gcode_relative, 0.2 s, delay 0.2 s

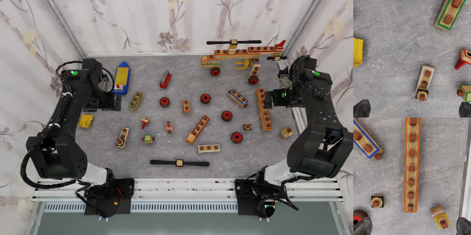R 316 -390 154, 26 -2 -97, 2 -100 3, 97. L 288 313 169, 15 2 -99, 3 -100 -1, 96. Camera -127 9 879, 47 2 -88, 1 -100 -2

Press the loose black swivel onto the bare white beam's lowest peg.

T1 G91 G1 X-4.9 Y-0.3 Z4.3 A0.2 B1.4 C-0.2 S96.6
T2 G91 G1 X0.0 Y0.2 Z0.7 A0.2 B0.1 C-0.1 S96.0
